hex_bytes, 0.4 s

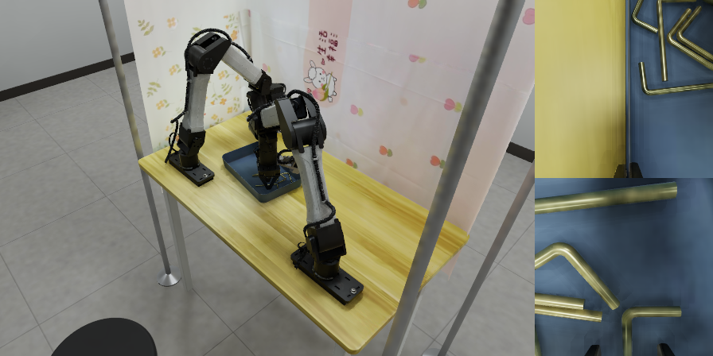R -1 874 1061, 0 100 -1, 12 -1 -99, 33. L 7 844 1231, 25 82 -52, -82 -10 -57, 2. Camera 890, 0 63 78, 100 0 0

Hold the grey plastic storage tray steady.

8057DF8017F9802800FFF800800800800800800FFF
